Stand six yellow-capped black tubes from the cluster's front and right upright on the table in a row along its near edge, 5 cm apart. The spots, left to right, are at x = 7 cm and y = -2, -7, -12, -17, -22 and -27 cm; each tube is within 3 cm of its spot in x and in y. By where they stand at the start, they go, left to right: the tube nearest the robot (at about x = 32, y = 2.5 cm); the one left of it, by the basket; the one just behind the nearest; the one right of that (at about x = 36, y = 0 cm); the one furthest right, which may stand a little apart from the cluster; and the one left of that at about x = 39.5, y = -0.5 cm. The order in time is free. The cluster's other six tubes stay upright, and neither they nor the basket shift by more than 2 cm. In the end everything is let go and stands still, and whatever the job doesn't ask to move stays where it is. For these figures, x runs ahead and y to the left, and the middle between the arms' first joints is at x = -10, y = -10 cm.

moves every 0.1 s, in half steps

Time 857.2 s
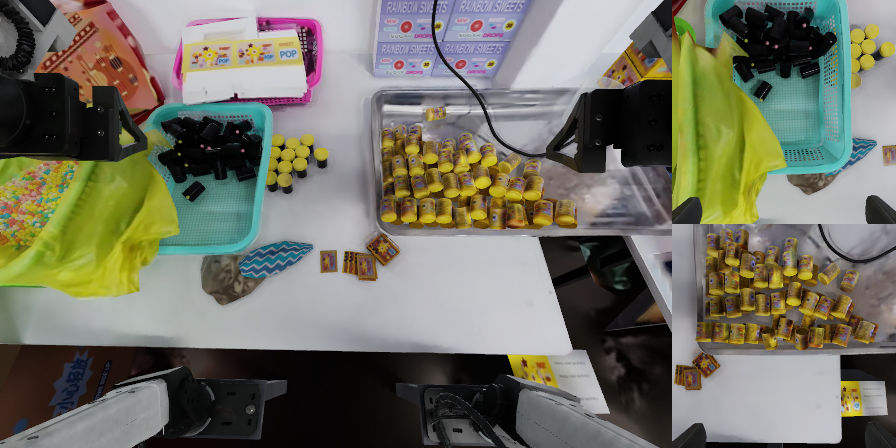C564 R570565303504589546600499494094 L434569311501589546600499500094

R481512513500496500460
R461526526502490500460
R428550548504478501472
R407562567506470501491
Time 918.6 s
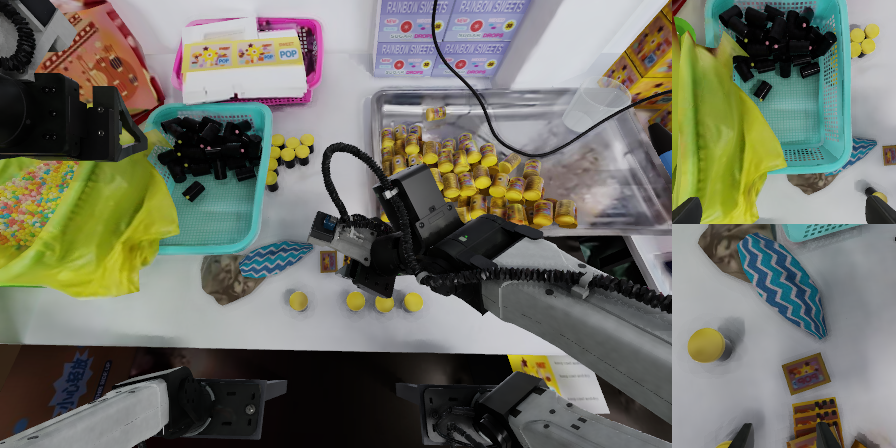C564 R503619290442578522531497595037 L434569311501589546600499500094

R412482667520540550500
R399466689529542556500
R393454700535542557500
R388456699534534549500
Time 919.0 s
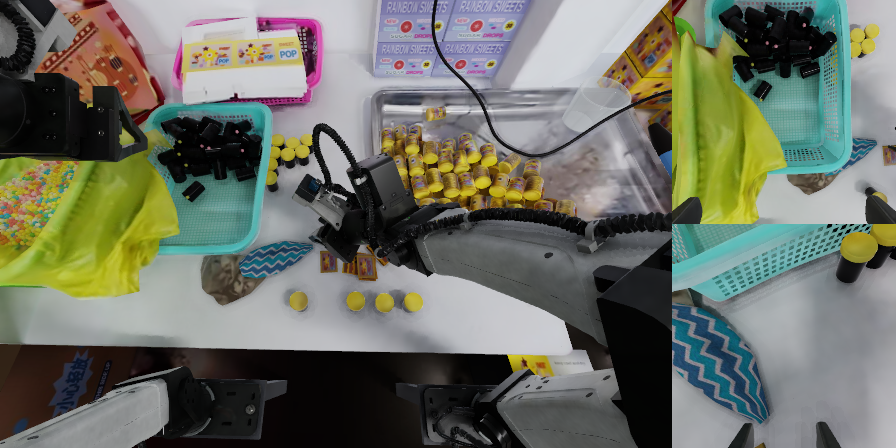C564 R489628313435567536550503586037 L434569311501589546600499500094

R387464689532528538500
R401474655528518527500
R415482615523512520500
R440486577518508513500
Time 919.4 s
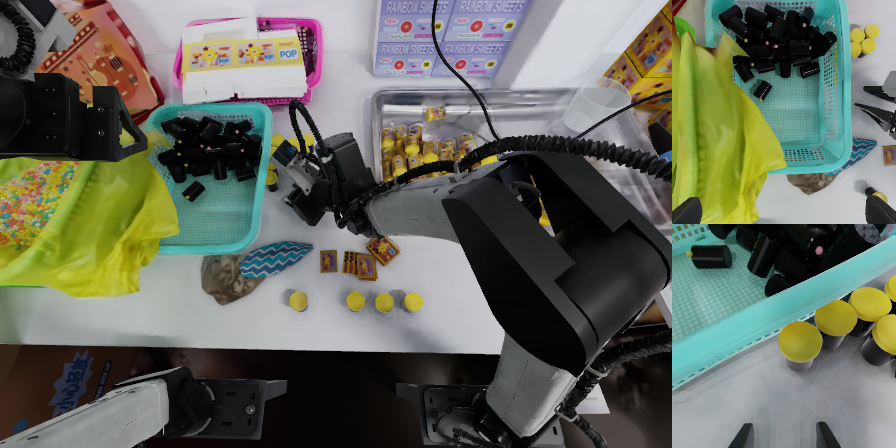C564 R475630332431557545556502583037 L434569311501589546600499500094

R455488559514508511500
R472484546513506508500
R481478539513506508500
R486474534511506506500
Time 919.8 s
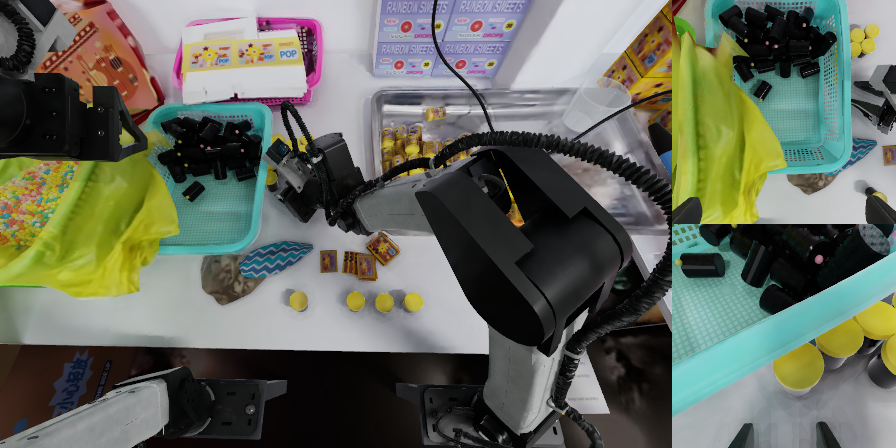C564 R472632335431556546557502582037 L434569311501589546600499500094

R488474532511506506500
R489474530511504506500
R489476528511504506500
R490480525509504506500
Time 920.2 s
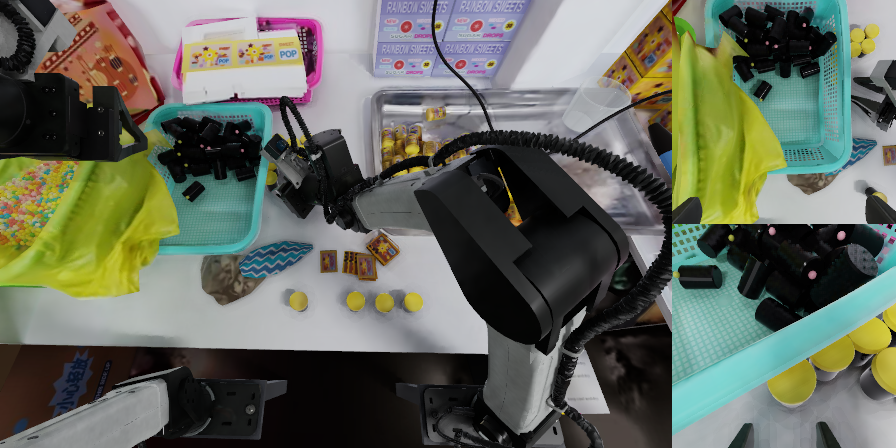C564 R471630337430553548558501582037 L434569311501589546600499500094

R495488517506502503500
R499496508
hold
hold
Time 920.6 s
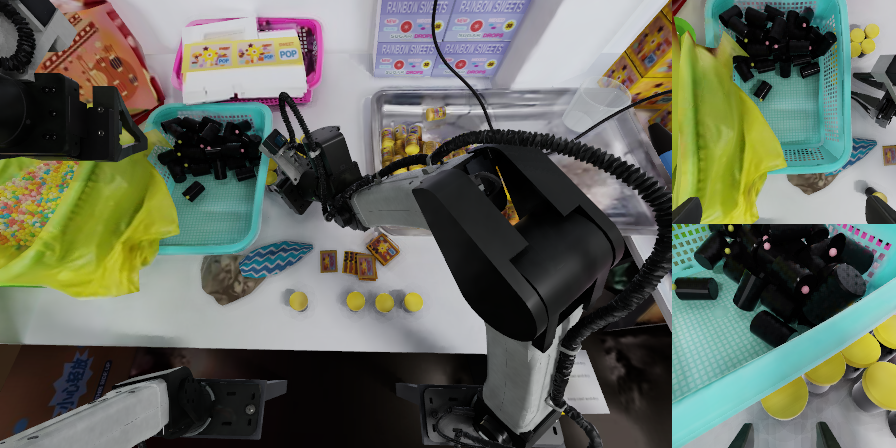C564 R470629339430551550558500581037 L434569311501589546600499500094

hold
R493506505
R486510510
R482510511
R480510509
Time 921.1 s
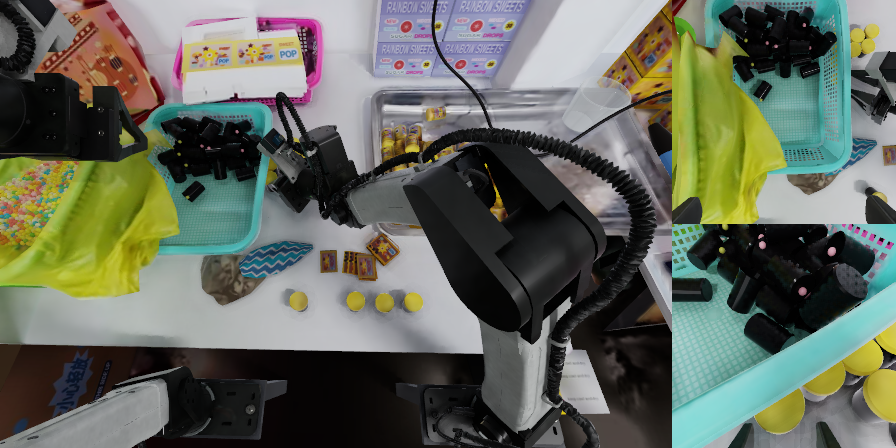C564 R469630341430551550558500581037 L434569311501589546600499500094

R481506505
R483504505
R487504504
R489506502
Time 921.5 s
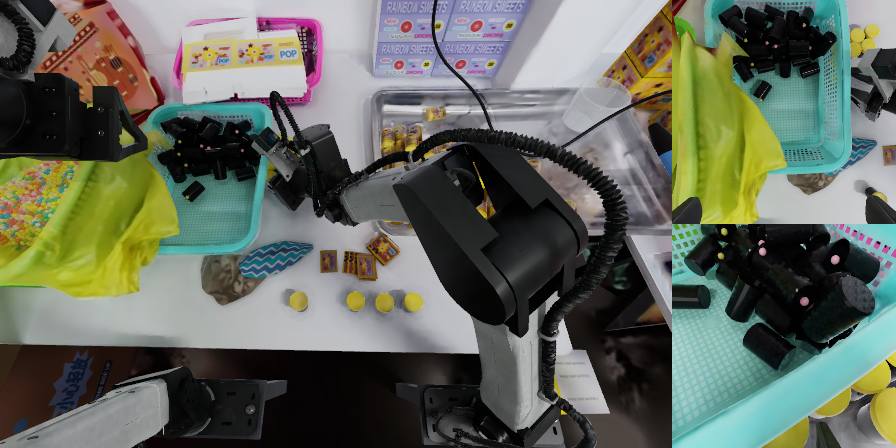C564 R466631342430551550558499581037 L434569311501589546600499500094

R492508501
R492506499
R492504497
R492504497
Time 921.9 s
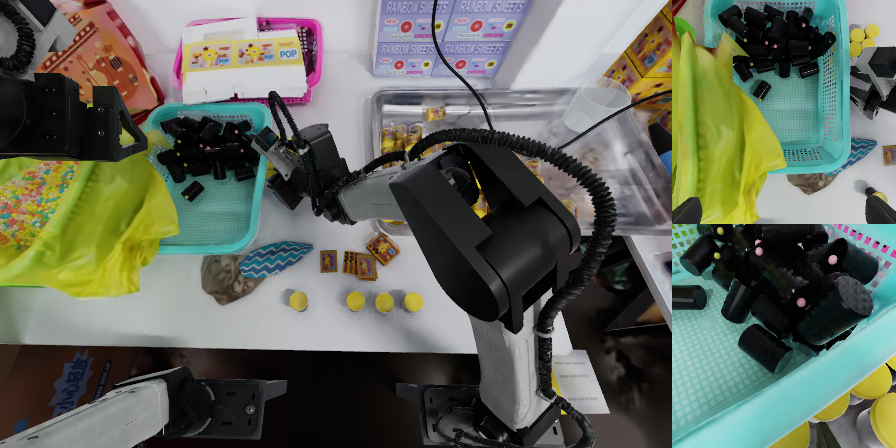C564 R466631343430551551558499581037 L434569311501589546600499500094

R492504497
R493504495
R495506493
R495506493
R495504493
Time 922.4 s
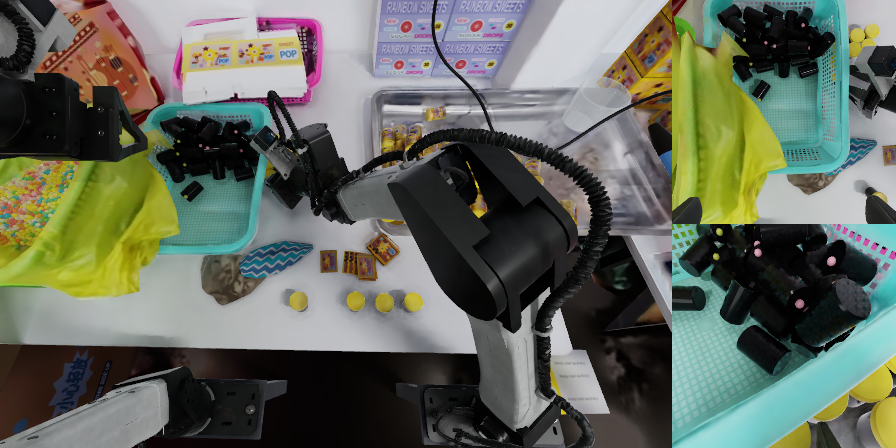C564 R465631343430550551559499581037 L434569311501589546600499500094

R495504493
R499506494
R501506496
R503504496
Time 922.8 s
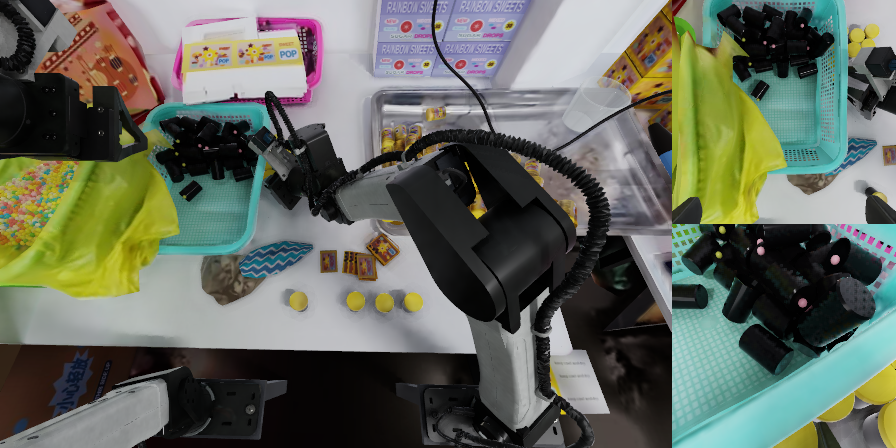C564 R465631343430551550558500581037 L434569311501589546600499500094

R502504498
R502504498
hold
hold
hold
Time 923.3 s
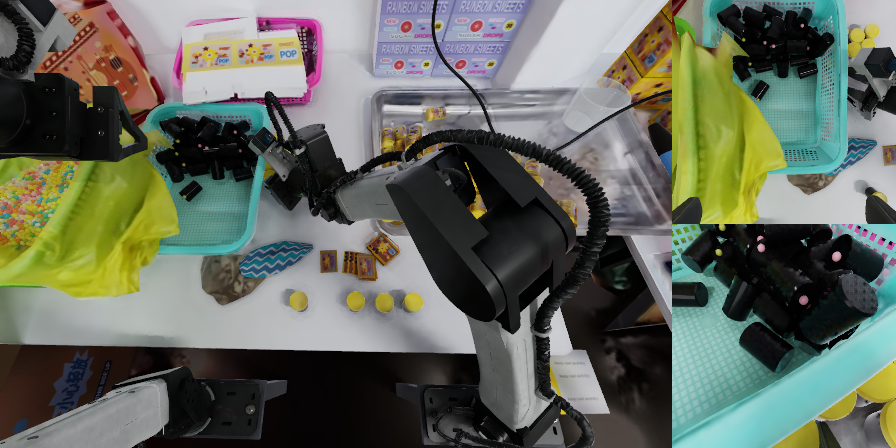C564 R465631343430552550558500581037 L434569311501589546600499500094

R502500500500502500488
R502500500500502500488
R502500500500500500493
R500498498500500500494
R514492490500500500494
R528486481500500500504
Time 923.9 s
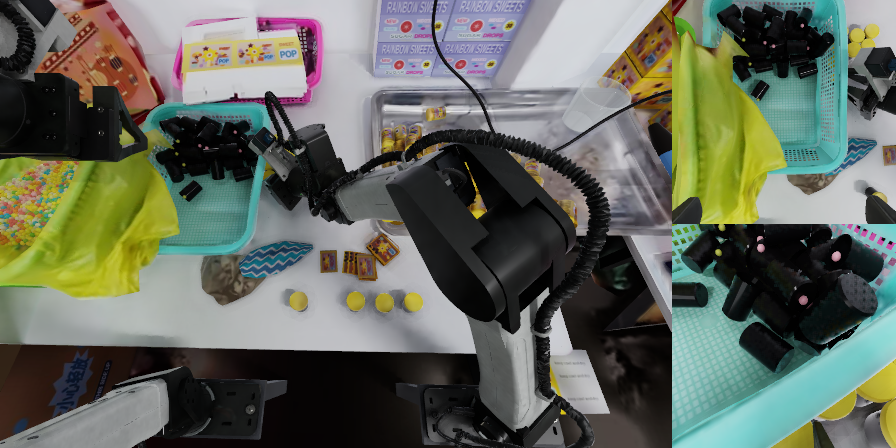C564 R465631342430551550558500581031 L434569311501589546600499500094

R560464460500502500500
R590442441500506500500
R595420423502528500500
R587400422506548503500
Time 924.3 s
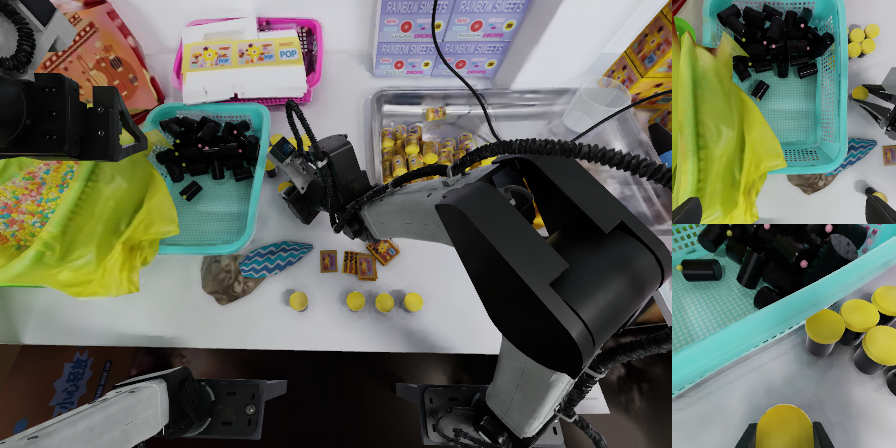C564 R477627332435555553564501577031 L434569311501589546600499500094

R569404429508554503500
R551422432508550503500
R541458463504536503500
R539486487500526500500
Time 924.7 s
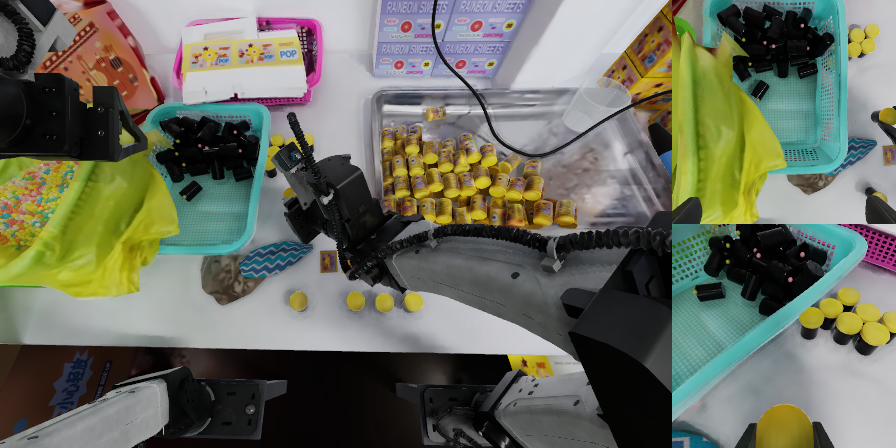C564 R480616321445551565576500565031 L434569311501589546600499500094

R530498501500518498500
R522496500502512498500
R520494502502508500500
R516492499
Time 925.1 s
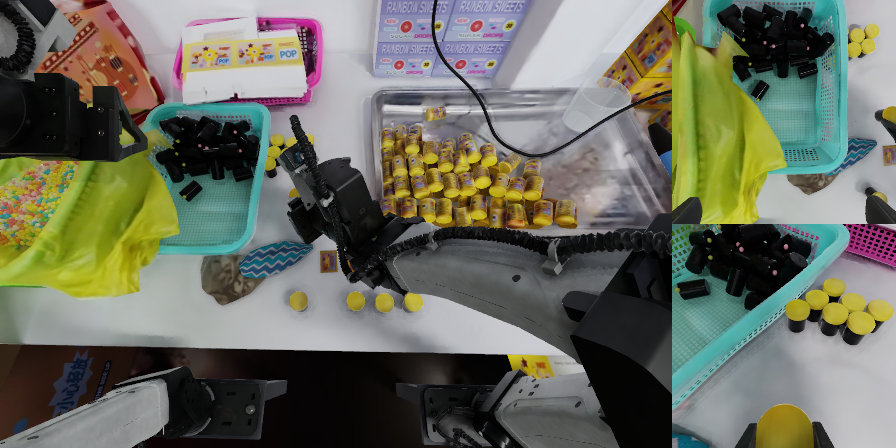C564 R482617321449553568580499560031 L434569311501589546600499500094

R513490498
R506484499
R502486500
R500494502
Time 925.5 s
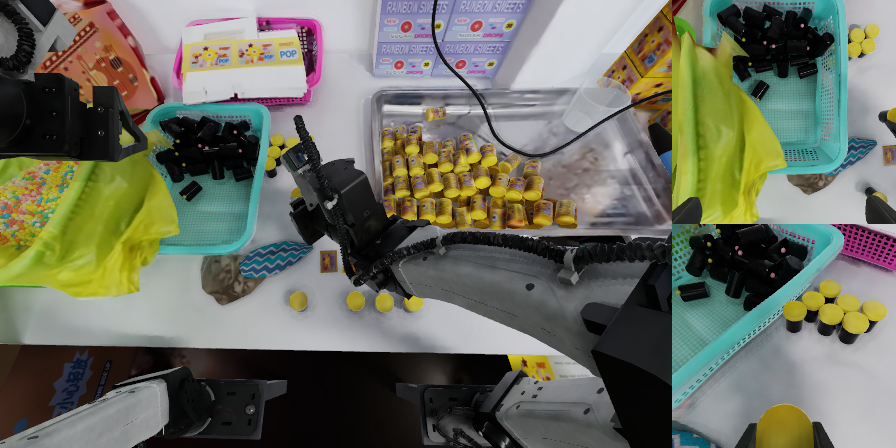C564 R483615321449552569580499560031 L434569311501589546600499500094

hold
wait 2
R508492469500512500500
R515484438500524500500
R520478420500536500500
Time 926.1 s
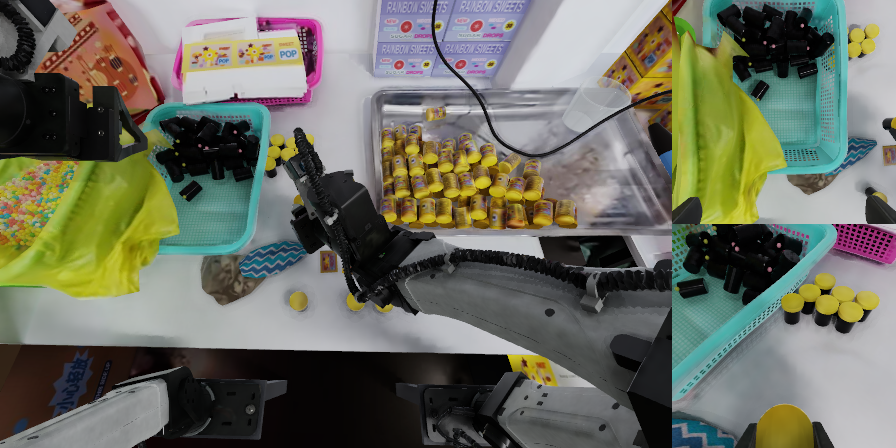C564 R484614315453552572583499555031 L434569311501589546600499500094

R521476425502542500500
R533488439500550498500
R545502443497556495500
R550506438495558493500
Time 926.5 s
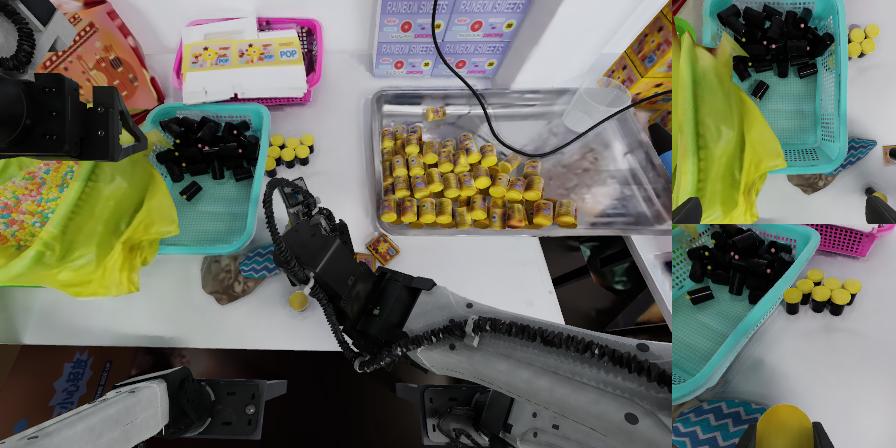C564 R484610303465550579592501540031 L434569311501589546600499500094

R552504436497560493500
R553498430499562494500
R551488428503564496500
R549482429505562497500
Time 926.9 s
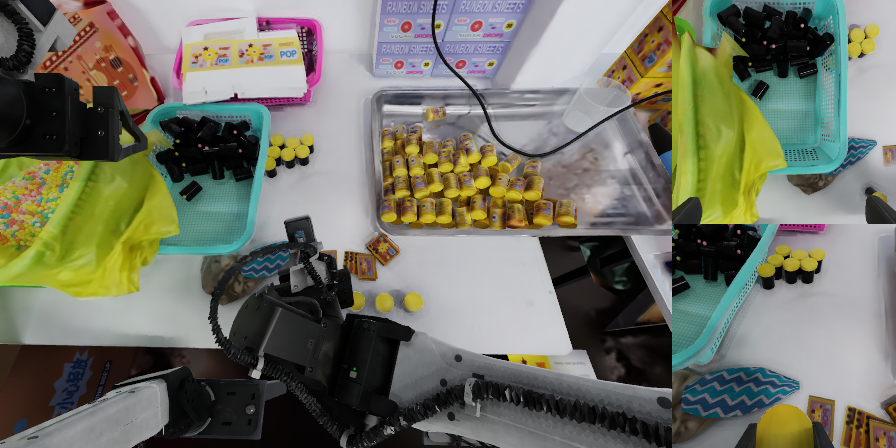C564 R486609289484552584598503517031 L434569311501589546600499500094

R555492431505560493500
R559504439504546487500
R563504444507534483500
R556498469507522483500
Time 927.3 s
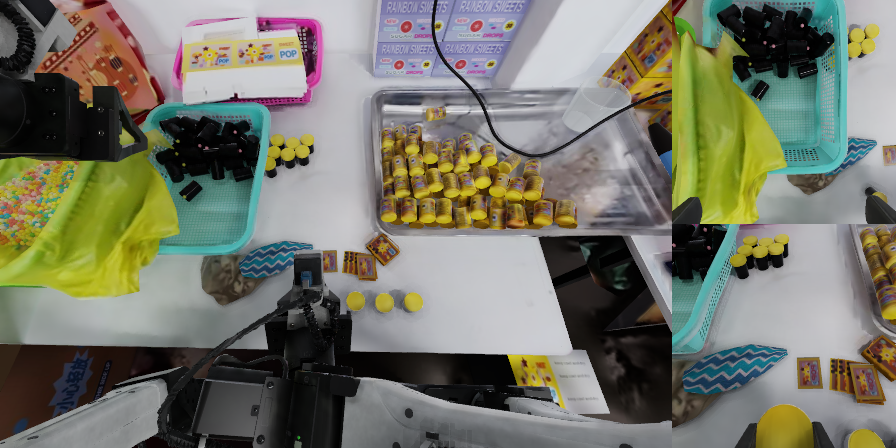C564 R489610280497554584600505500031 L434569311501589546600499500094

R541494489509514483500
R528492501509510485500
R520490503509506485500
R513492504507502483500
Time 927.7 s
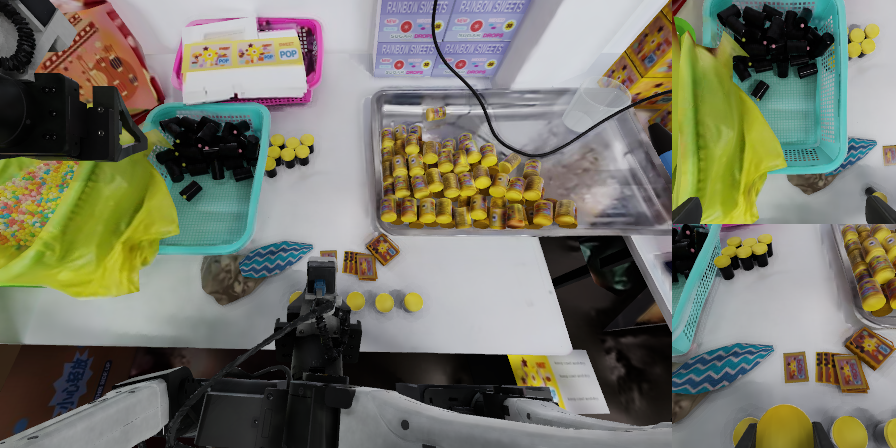C564 R492610278503553584600506493031 L434569311501589546600499500094

R511490504507500483500
R510492502507500483500
R510496502504500487500
R508498499502500490500
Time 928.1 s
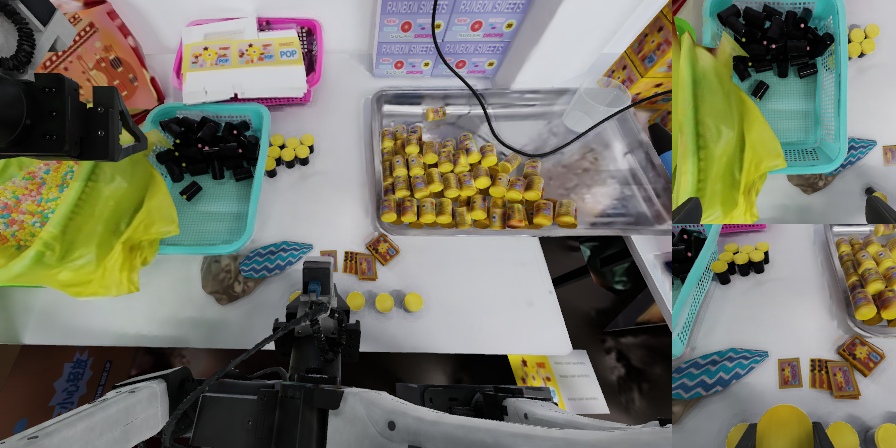C564 R493609278506551586600500493031 L434569311501589546600499500094

R506500499
hold
hold
R498532500
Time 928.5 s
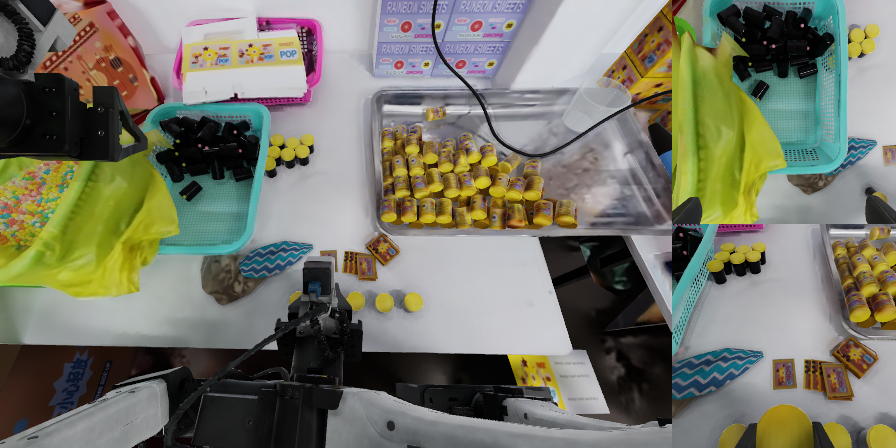C564 R494609278507550586600498493031 L434569311501589546600499500094

R498562500
R498586500
R502596498
R496582499499500506500
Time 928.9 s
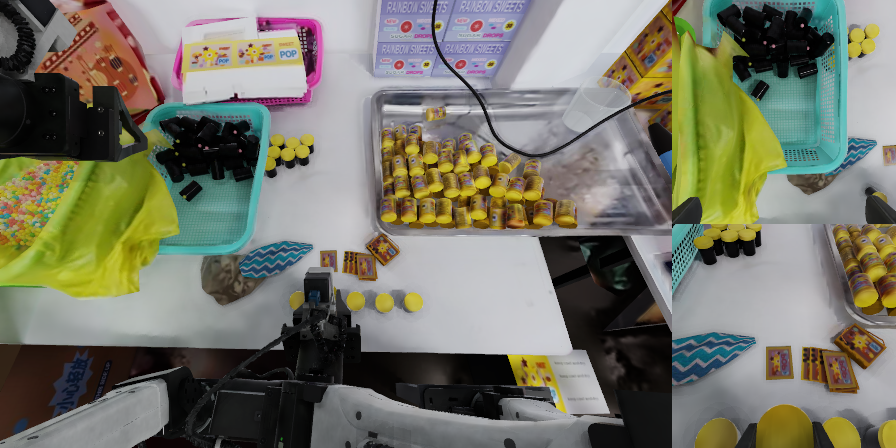C564 R495620278509550586600493493031 L434569311501589546600499500094

R494566499500500510500
R492552499500500512500
R498546500500500510500
R500538500501500508500
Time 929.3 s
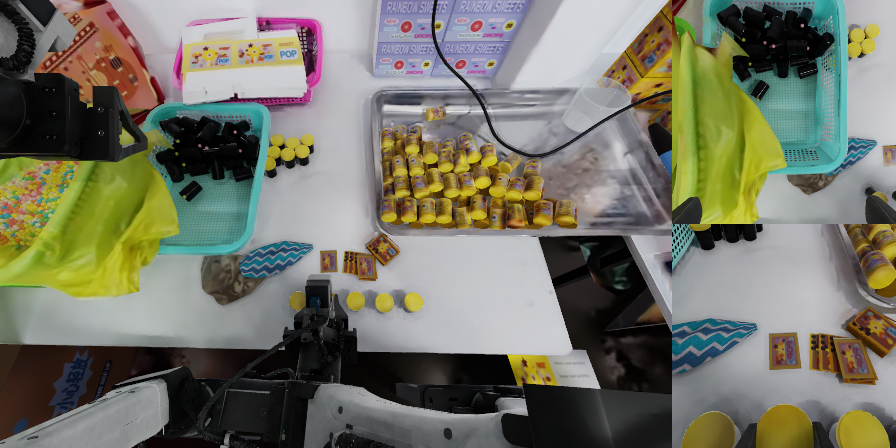C564 R494627278508550586600496493031 L434569311501589546600499500094

R502534500499500506500
R502528498
R504526499
R508522499
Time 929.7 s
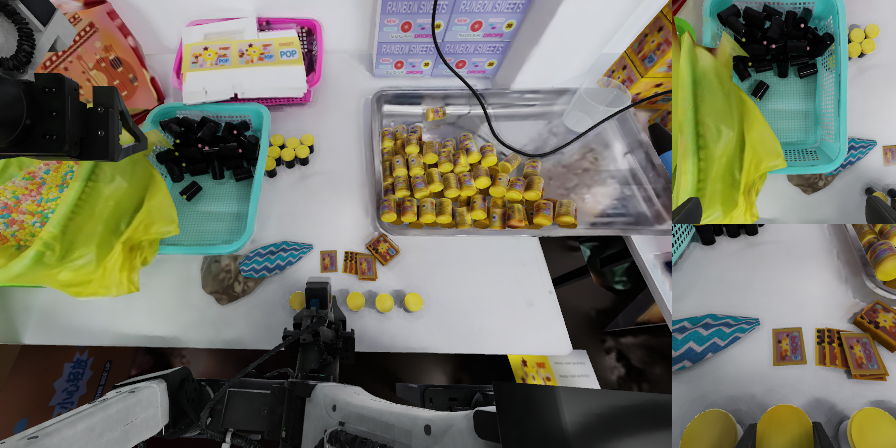C564 R493629278507550586600497493031 L434569311501589546600499500094

R508518499
R510516500
R510516500
R510516500
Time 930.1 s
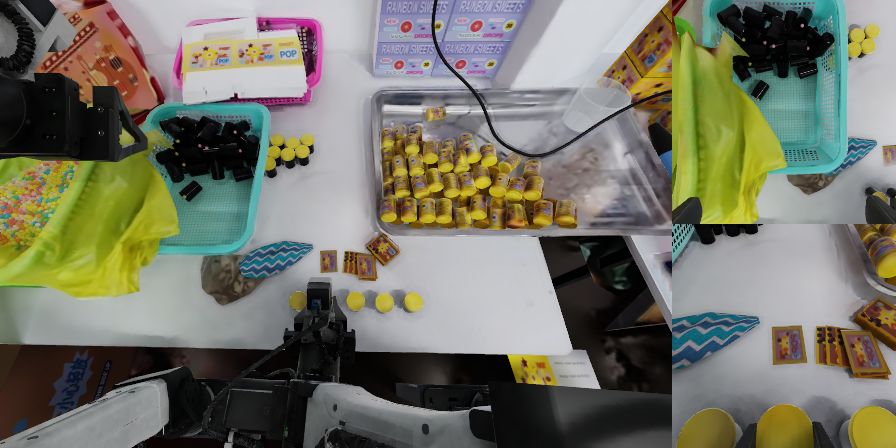C564 R493630278507550586600498493031 L434569311501589546600499500094

R508512499
R502508498
R500504500
R502504500
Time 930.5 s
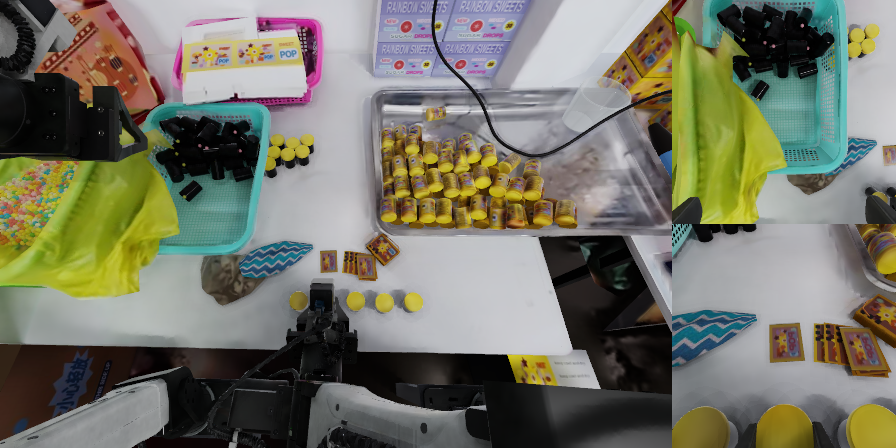C564 R494631278507550586600499493031 L434569311501589546600499500094

hold
hold
hold
hold
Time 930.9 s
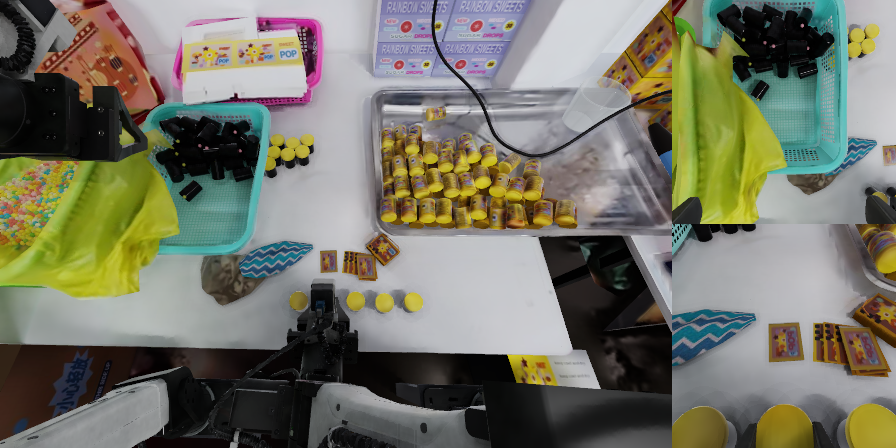C564 R494631278507550586600499493031 L434569311501589546600499500094

R500502498500500500514
R500502498500500500513
R500500498500500500509
hold
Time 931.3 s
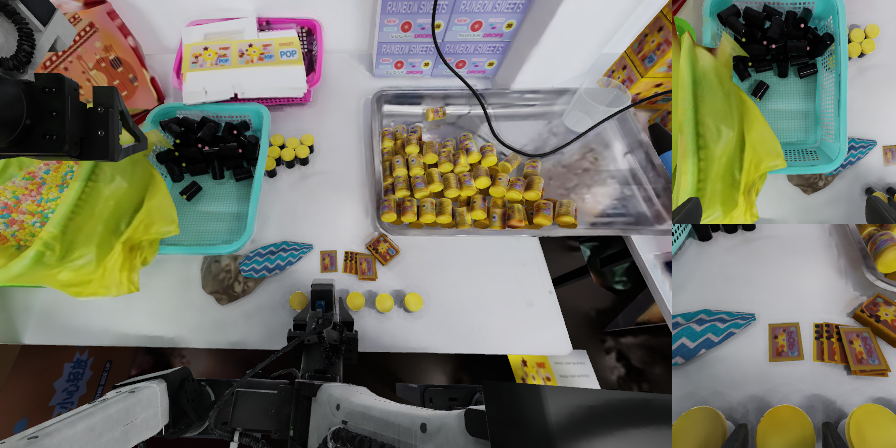C564 R494631278507550586600499493043 L434569311501589546600499500094

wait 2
R501474492
R501446484
R497418516496492499500
R489392551491484503500
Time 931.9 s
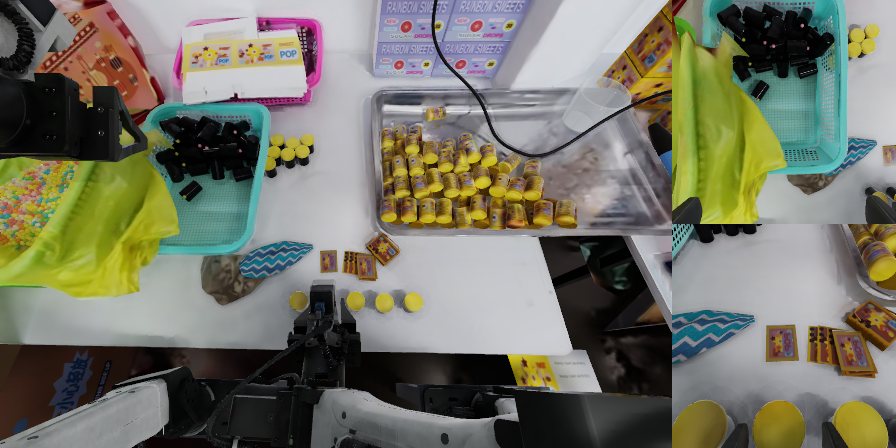C564 R495626278506551586600496495043 L434569311501589546600499500094

R487404587486472500493
R485434605481462495493
R478472600480450488500
R465486593477440490500
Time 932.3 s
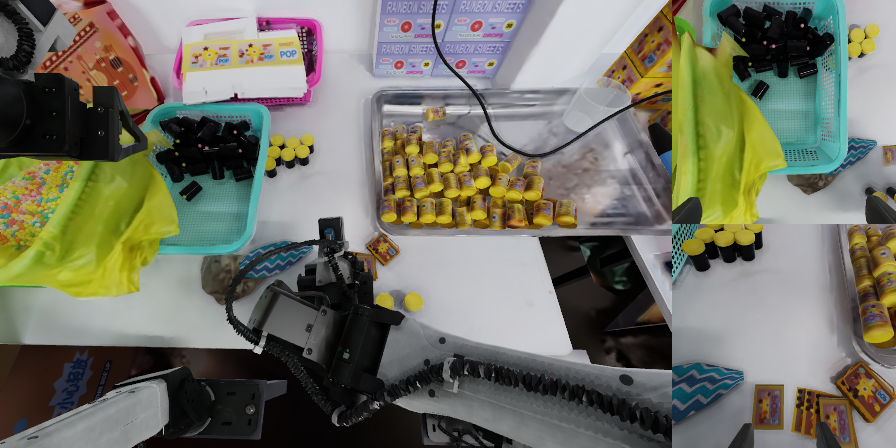C564 R499618295502560580600492503037 L434569311501589546600499500094

R454486587478436496500
R448480586482434501500
R441474591483432505500
R434468598484432509500
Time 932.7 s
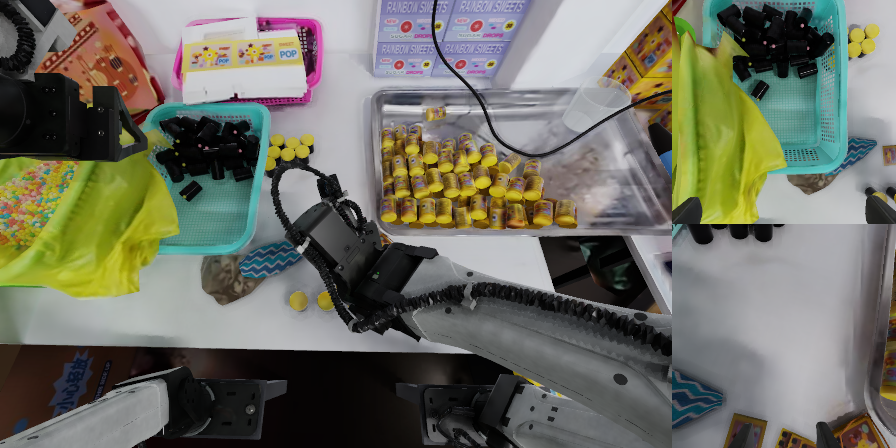C564 R500621308491573568596488526037 L434569311501589546600499500094

R433468612484430509500
R436468619482428509500
R440476632483426507500
R445484637479426504500
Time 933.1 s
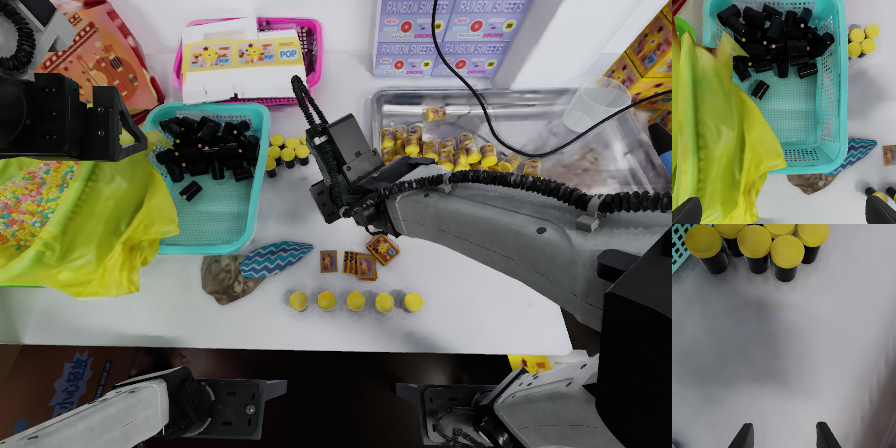C564 R497621331477580555587492549037 L434569311501589546600499500094

R442496630485438505500
R440506619489450506500
R438510585492462509500
R438510562496474509500
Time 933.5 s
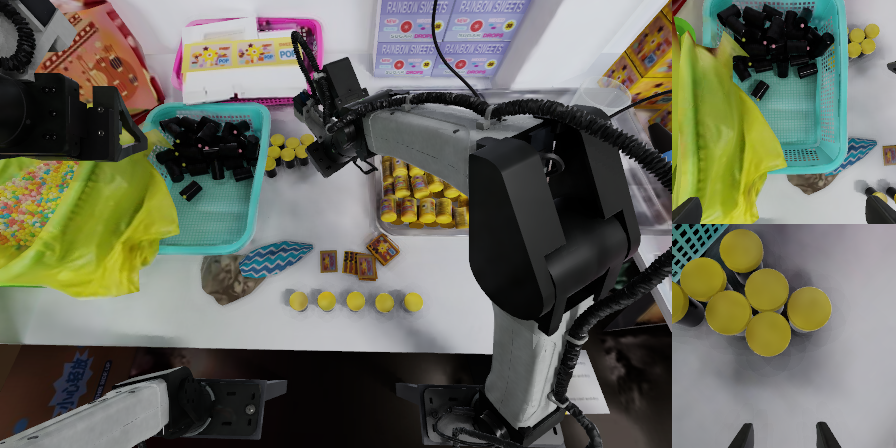C564 R493625350469584545577495563037 L434569311501589546600499500094

R447502537498482510500
R454492530502486511500
R462482522504488511500
R465474514506490511500
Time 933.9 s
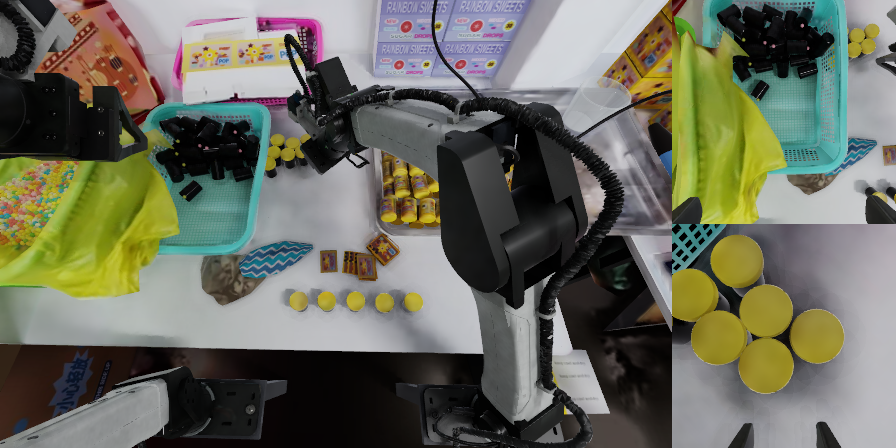C564 R490630354469586541575496566037 L434569311501589546600499500094

R468472511506490511500
R468472511506490513500
R468472511506490513500
R468472511506490513500
R474474510506492511500
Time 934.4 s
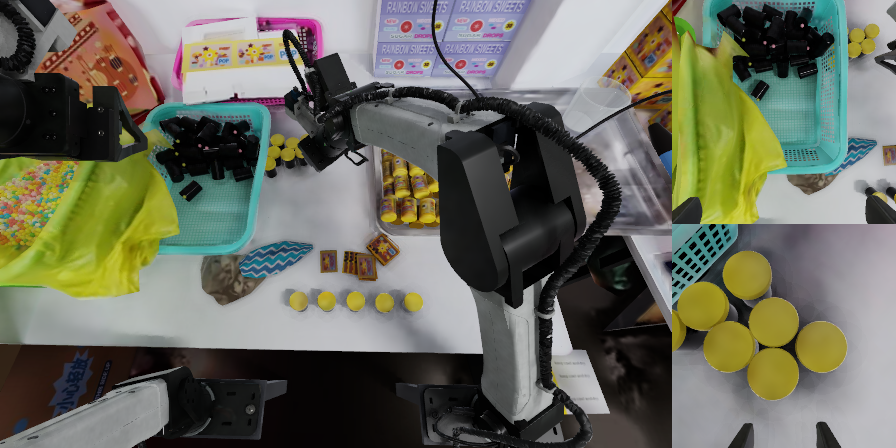C564 R488628355465584541573497568037 L434569311501589546600499500094

R481484507505494507500
R489492504503496505500
R493494507
R497496508
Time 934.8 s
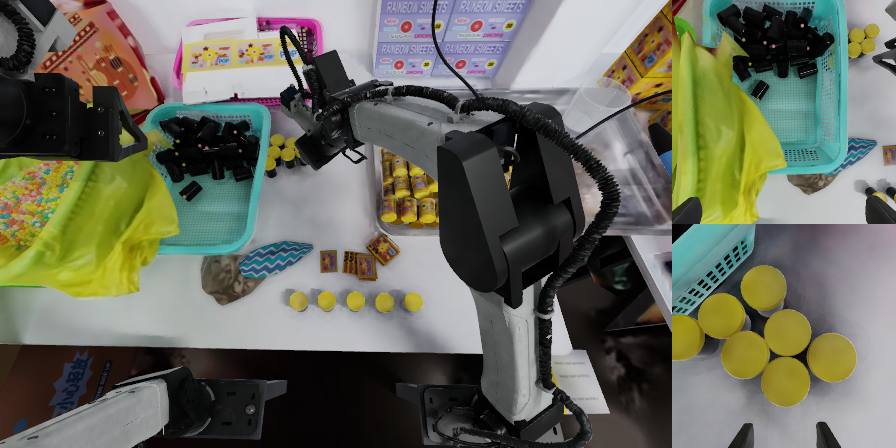C564 R486627355462584540572499570037 L434569311501589546600499500094

R499496508
R499498506
R501498504
hold
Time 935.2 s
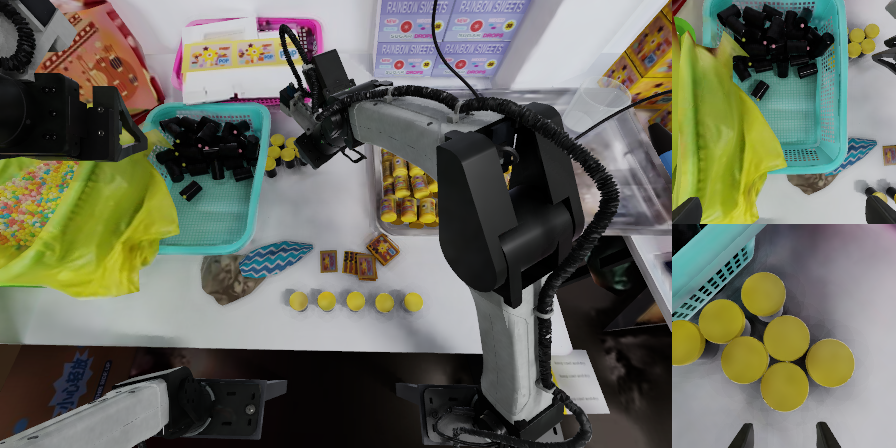C564 R486626355462583541572499570037 L434569311501589546600499500094

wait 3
R495508505
R490514510
R485518514
R484518511
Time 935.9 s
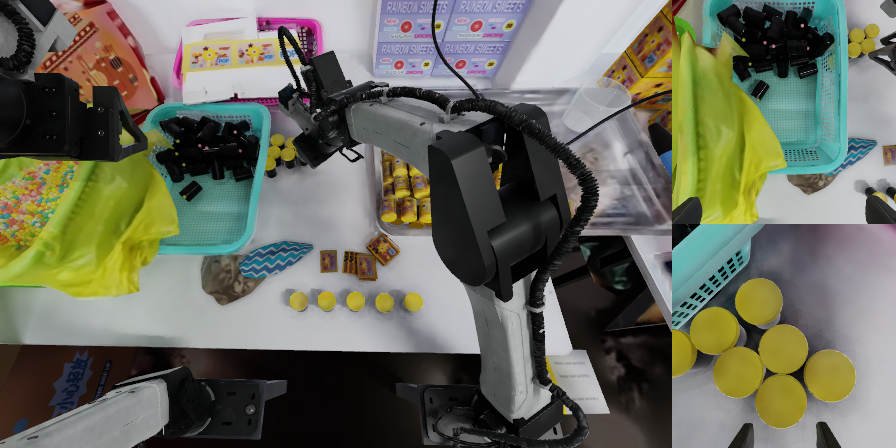C564 R484628357462583541571498570037 L434569311501589546600499500094

R484514509
R486508510
R490506508
R493506507
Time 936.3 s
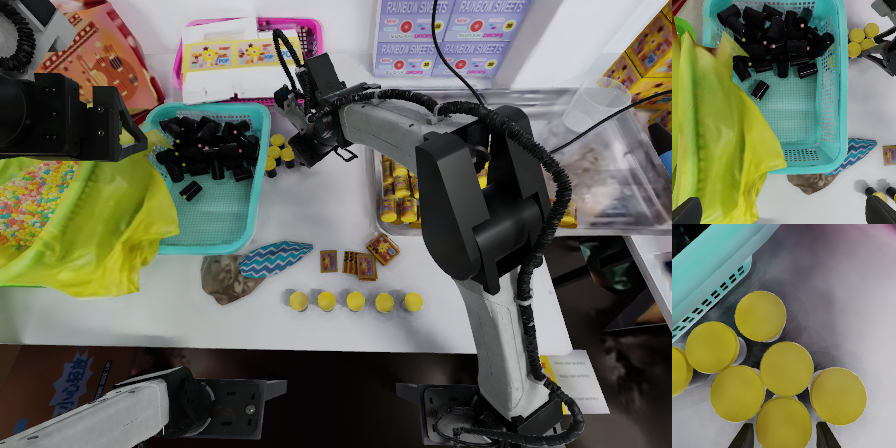C564 R482630359461582541571498571037 L434569311501589546600499500094

R495508503
R496508501
R496508499
R498508502
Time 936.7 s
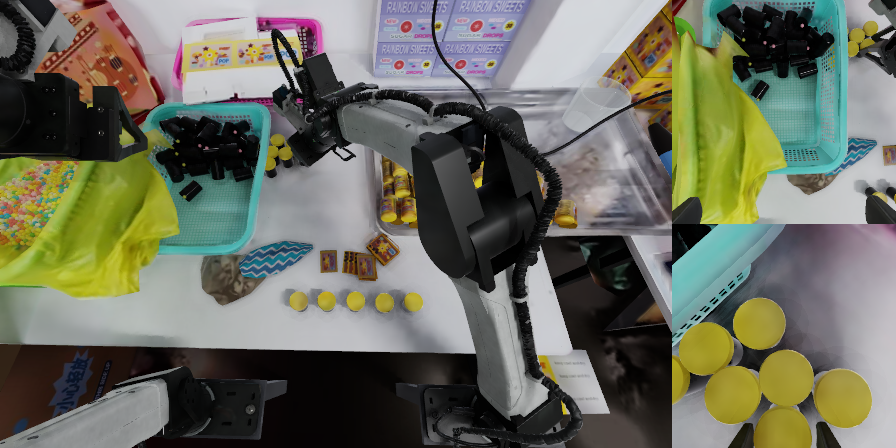C564 R481630360461582542571498571037 L434569311501589546600499500094

R498506500
R500506498
R503506494496504497500
R503506494496504497500
R503506494496504497500
R503506494496504497500
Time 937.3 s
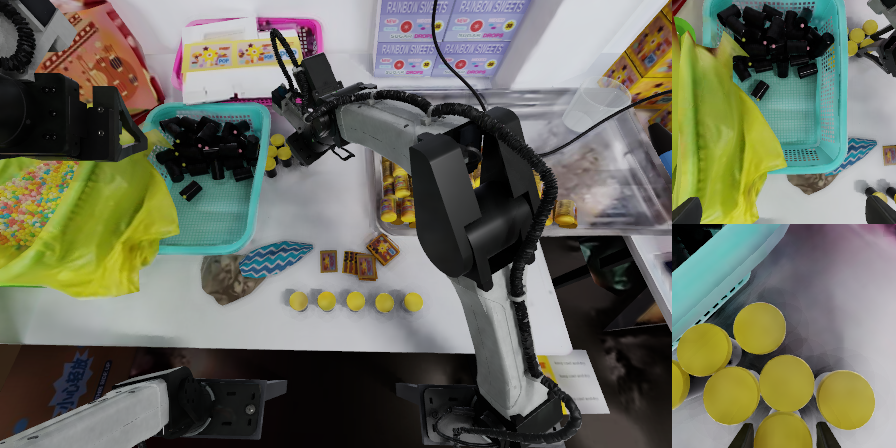C564 R481630360460582542571498571037 L434569311501589546600499500094

R503506496
R505506497
R505506497
R505504497
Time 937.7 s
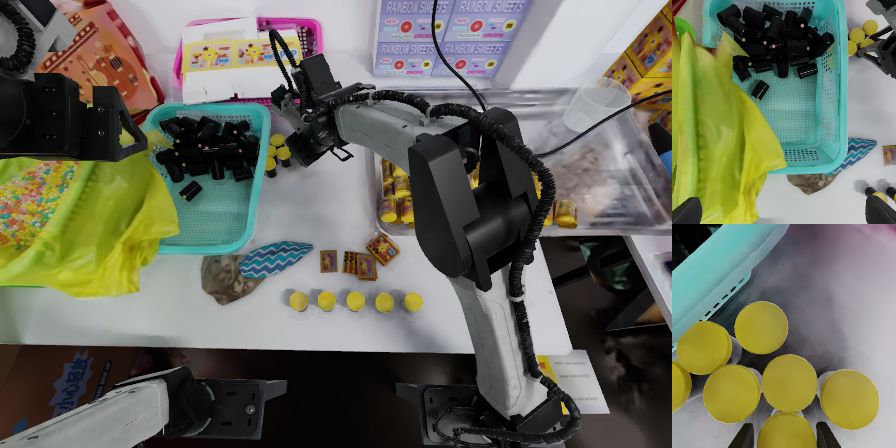C564 R481630360461582541572499570037 L434569311501589546600499500094

R505504497
R502502498
hold
hold
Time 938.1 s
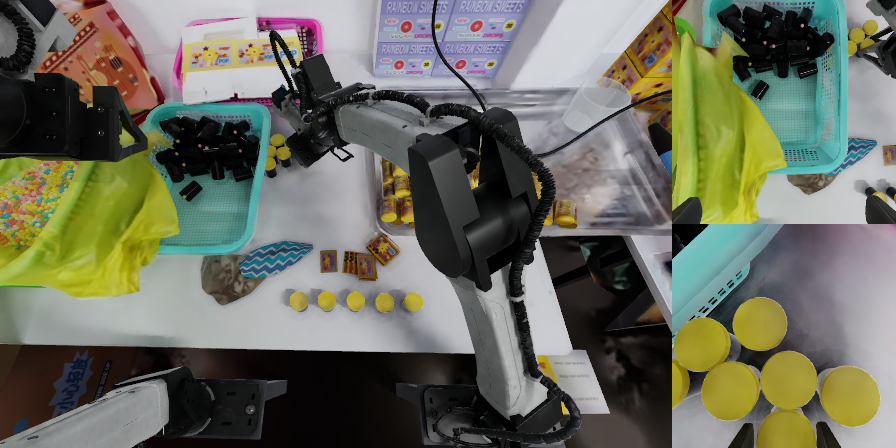C564 R481631360462583541572499570037 L434569311501589546600499500094

R500500500500500500488
R500500500500500500488
R500500500500500500493
R500498500500500500494
R507490493500500500494
R515480486500500500504
R530454469
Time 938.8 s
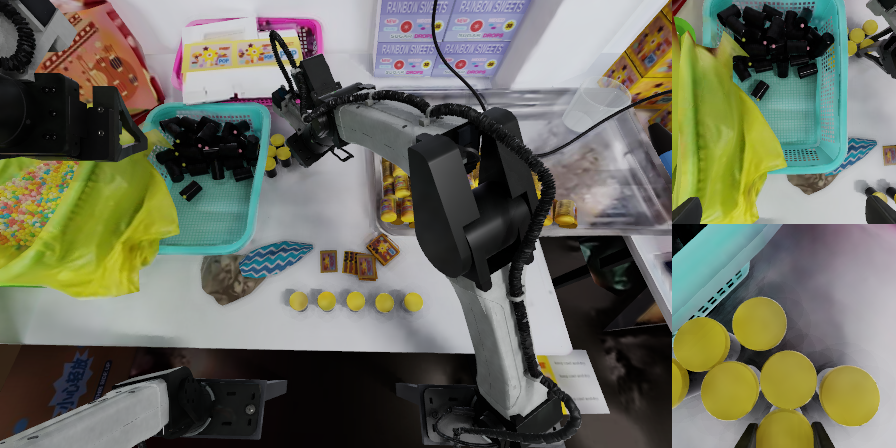C564 R481631360462583541572499570031 L434569311501589546600499500094

R547426451
R564410426500502500500
R566396416506506503500
R560406423509508504500
